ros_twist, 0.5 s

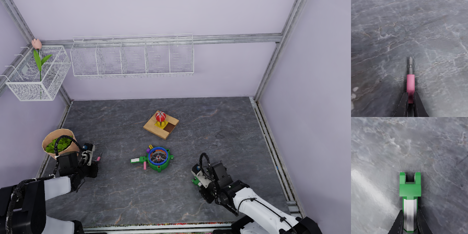R 198 -185 18, 37 32 -87, 67 -74 2, 19. L 330 316 16, 70 -13 -71, -19 -98 0, 10. Camera -106 -60 888, 63 -1 -78, -2 -100 -1

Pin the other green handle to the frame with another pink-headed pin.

right_twist: {linear: {x: 0.141, y: 0.073, z: 0.081}, angular: {x: -0.15, y: 0.07, z: 1.21}}
right_gripper: {position: 0.000}
left_twist: {linear: {x: -0.005, y: -0.148, z: 0.143}, angular: {x: -0.24, y: 0.12, z: 0.37}}
left_gripper: {position: 0.000}
